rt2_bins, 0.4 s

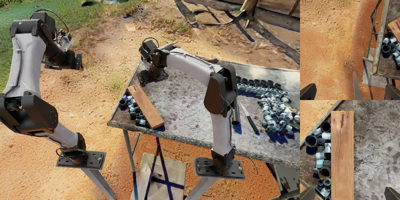R 342 18 193, 37 23 -90, 52 -86 -1, 91. L 274 355 316, 47 1 -88, 0 -100 -1, 92. Camera -270 -23 745, 66 4 -75, 7 -100 0

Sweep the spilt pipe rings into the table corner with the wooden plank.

0 128 127 128 128 129 128 1 128 128 128 128 128 128 0
